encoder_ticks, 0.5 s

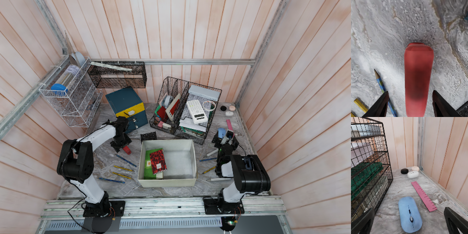R joints -2 90 11 73 19 4, 357 -371 122, 93 -35 -10, -35 -93 -5, 97. L joints -10 102 69 -53 -8 -55, 329 269 44, 9 12 -99, 71 -71 -3, 61. Camera -120 -55 886, 63 -1 -77, -2 -100 0
2029,3069,2175,2878,2261,2098,97,1933,3206,2829,1448,1962,1417,61

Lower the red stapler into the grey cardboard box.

2029,3069,2175,2878,2261,2098,97,1940,3238,2786,1552,1960,1421,60
